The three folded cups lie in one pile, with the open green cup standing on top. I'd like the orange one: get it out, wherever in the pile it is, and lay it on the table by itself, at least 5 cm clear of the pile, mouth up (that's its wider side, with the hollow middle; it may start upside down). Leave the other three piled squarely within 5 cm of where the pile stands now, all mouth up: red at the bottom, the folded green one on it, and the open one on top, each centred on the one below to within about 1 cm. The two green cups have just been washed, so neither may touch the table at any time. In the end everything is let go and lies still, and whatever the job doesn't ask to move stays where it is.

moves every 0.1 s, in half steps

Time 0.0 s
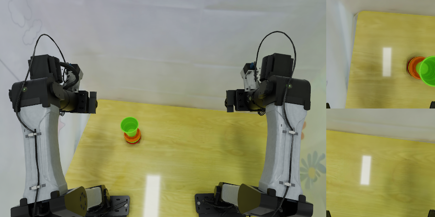C557 R567638344497589546600502502093 L431639343502588547600499498093

R480506498502494500500
R460512494502488500500
R416522489506474502500
R384524483512464502500
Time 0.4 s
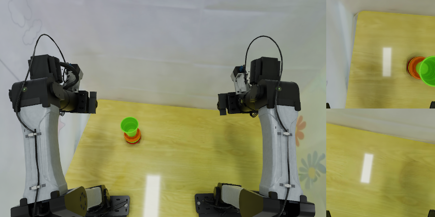C557 R558642344491589546599503513093 L431639343502588547600499498093

R360530475512458504500
R352534473512458506500
R352540475510458506500
R354544473508460504500
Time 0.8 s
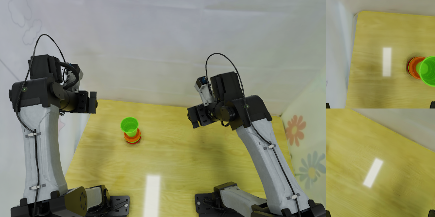C557 R531649341475585547590504542093 L431639343502588547600499498093

R356544473508460504500
R356542475510460504500
R356544477510460504500
R354552479508460500500
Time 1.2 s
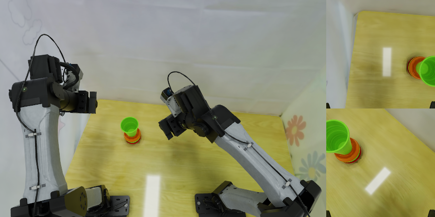C557 R504656338459580543575503566093 L431639343502588547600499498093

R376566479504466498500
R396578479504472498500
R438576483502484496500
R466572486500492496500
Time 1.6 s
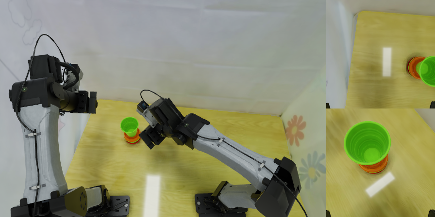C557 R487668335452579538564502577093 L431639343502588547600499498093

R488544494
R496520496
R496504498
R496500500
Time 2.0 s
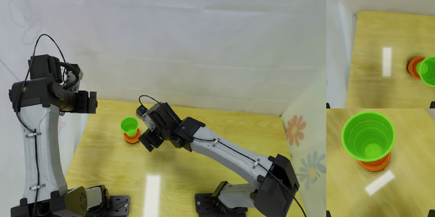C557 R487672334453580537564502577093 L431639343502588547600499498093

R496500500
R496500500
hold
hold
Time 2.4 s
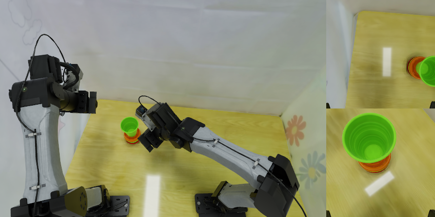C557 R487672334453580538564501577093 L431639343502588547600499498093

hold
hold
R482500508504500504500
R466498516508498510500
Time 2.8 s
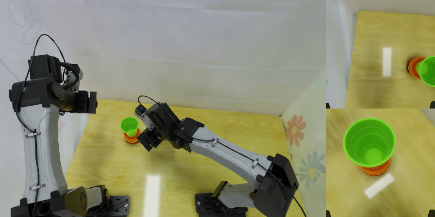C557 R484671335451578540564501577093 L431639343502588547600499498093

R446500524512496514500
R436502531514496518500
R438512533512496514500
R446522530508498510500
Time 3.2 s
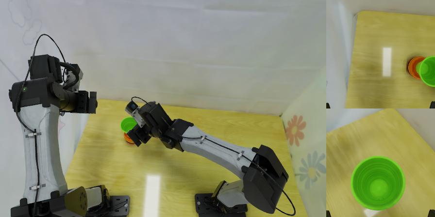C557 R473671341442567545562501579093 L431639343502588547600499498093

R456530528504500506500
R462532526504500504500
R472530522
R480528516502500502500
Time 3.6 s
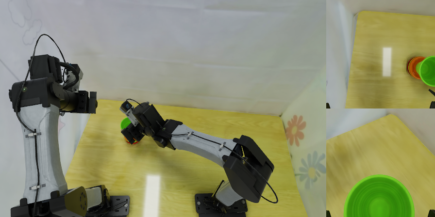C557 R467677346440564547562501579093 L431639343502588547600499498093

R486522512
R492522508
R494524506
R494524506
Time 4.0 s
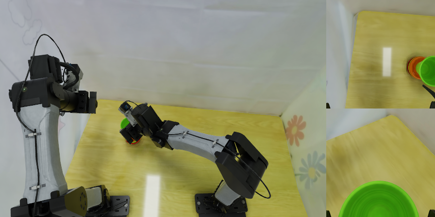C557 R465680347439563548562501579093 L431639343502588547600499498093

R496516504
R498510502
R500504500
hold
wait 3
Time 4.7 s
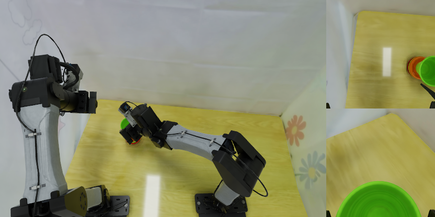C557 R465681347439564547562501579093 L431639343502588547600499498093

R500502502498500498470
R500502500498500498470
R500500502500500500486
R500498502500500500486
R500500500500500500486
R504488498
R506476496
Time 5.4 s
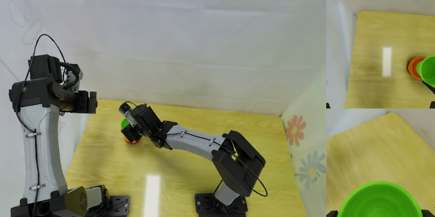C557 R465681347439564547562501579078 L431639343502588547600499498093

R522458490
R536438486
R568442483
R590450485506498510490
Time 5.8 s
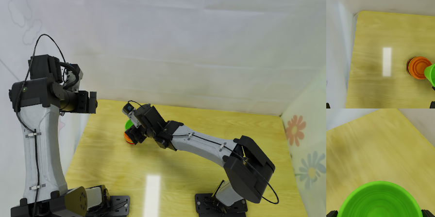C557 R472678344442567546563501578078 L431639343502588547600499498093

R614468483506498508490 L512516502496502500500
R618480479506494504490 L522530506490504500500
R604484475506492504490 L548566512480508502500
R590482477506490506490 L566590519474512504500
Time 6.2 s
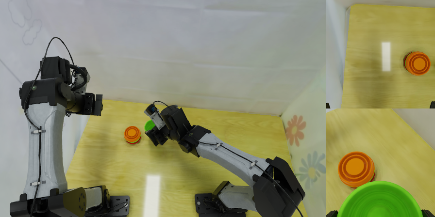C557 R492678342443567548566502575078 L437645343504591541600499493093

R564482481506488506490 L580616523466512504500
R544484482506488504490 L582622523464510506500
R520486486506488504490 L580622521464510506500
R508486488506490504490 L578620517466510508500
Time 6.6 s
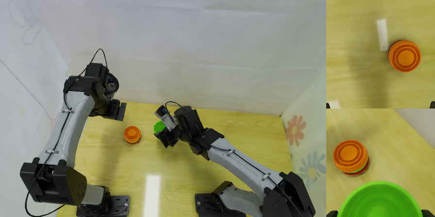C557 R499677341442566547564502577078 L451666347505598519598498483093

R502486492506492504490 L566610507468510508500
R502486494506494504490 L556602499468512508500
R502484494506494504490 L538580496474510508500
R502484494506494504490 L530564496480508506500
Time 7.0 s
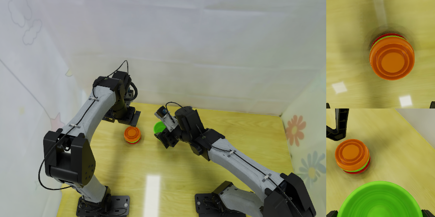C557 R499677340441566547563502578078 L460682346502600500597498476093

R502486496504496504490 L518536498490504504500
R500492498 L510518502
L504508504
L504506504
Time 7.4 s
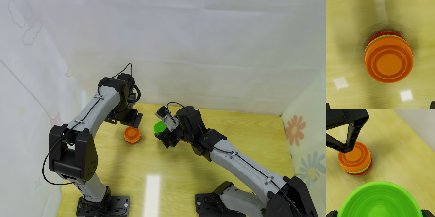C557 R499676340439564547562501579078 L461684346502600497597498475093

L504508504
L502506502
L502506502
hold
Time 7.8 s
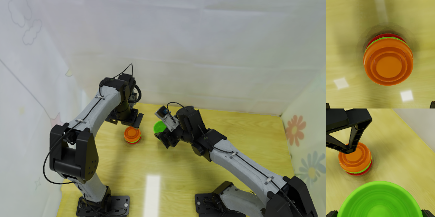C557 R499676340439564547562501579078 L462685346501600497597498475093

hold
hold
hold
L506518498500504500500
L512536498
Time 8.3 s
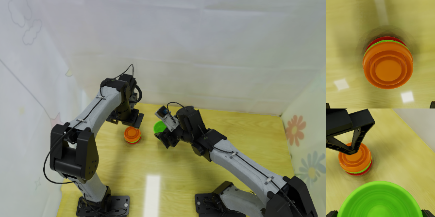C557 R499676340439564547562501579078 L462687347501600499597499474093

L516556492498508500500
L518566492498508500500
L510564490498506502500
L504558492
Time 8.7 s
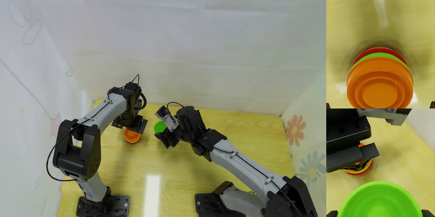C557 R499676340439564547562501579078 L465698346501600499596499471093

L498544494
L498534496
L498518496
L500508498
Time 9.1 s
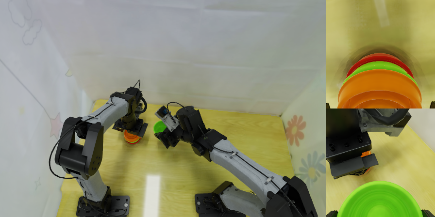C557 R499676340439564546562501579078 L465703345500600498596499471093

hold
hold
hold
L500500500498500500466
L500500500498500500466
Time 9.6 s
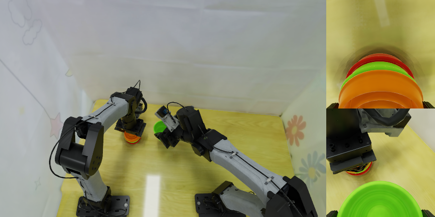C557 R499676340439564546562501579078 L465703345500600498596499470075

L500500500500500498484
L500500500500500498485
L500500500500500498485
L500500500500500500485
L500486500
L498472500
L500442502
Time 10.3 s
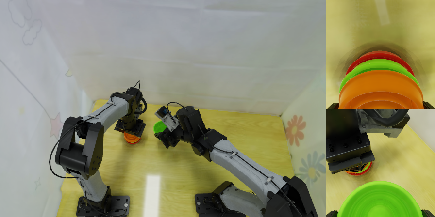C557 R499676340439564546562501579078 L464703344499600495596499470074

L502412508
L508404526512500496490
L508410528516500494490
L506432522514500494490
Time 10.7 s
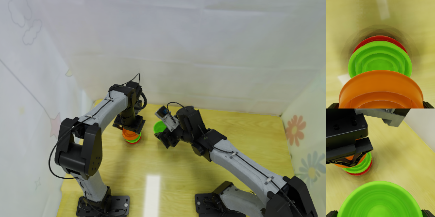C557 R499676340439564546562501579078 L464694344498600493596499470074

L504450518514500496490
L504460516514500496490
L502462514512500496490
L502462512512500496490
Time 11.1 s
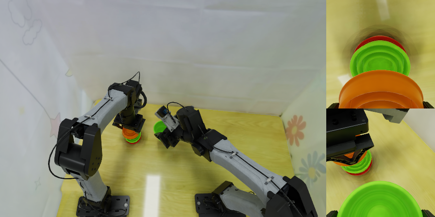C557 R499676340439564546562501579078 L465693344499600493596499470074

L504462514512500496490
L504468512512500496490
L502480508508500498490
L500494502
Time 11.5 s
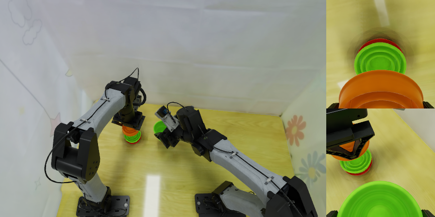C557 R499676340439564546562501579078 L465688346500600499596499470074

hold
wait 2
L488490500504504494490
L476480498510506490490
L452454494522516478490
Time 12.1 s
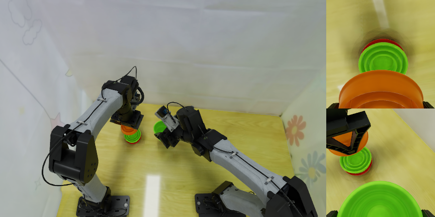C557 R499676340439564546562501579078 L463685347503600503595498469074

L432440489530524468490
R490500502 L418434483536532460490
R478500504 L420434481540542454490
R454502510 L432438483540548454490
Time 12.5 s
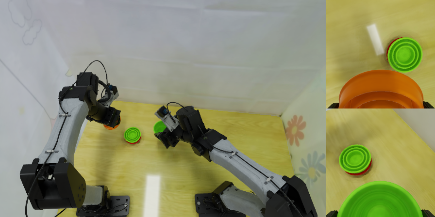C557 R499676340440565546562501579078 L445671346521595524592489462074

R428500515 L444440483540552452490
R404492521 L470450490536548460490
R390486527 L484450508538542466490
R384486529504504504490 L504470514528532476490
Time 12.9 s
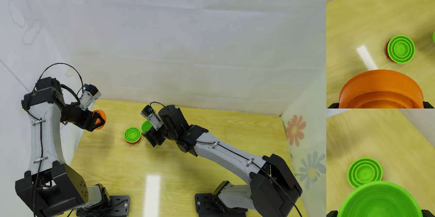C557 R484678342439565545560501580078 L436663342541585533582481446074

R382490529502504504490 L508490514518522484490
R398498527502506502490 L512500512510514488490
R410502525502506504490 L508502510504508490490
R440514519502506504490 L506504508502504490490
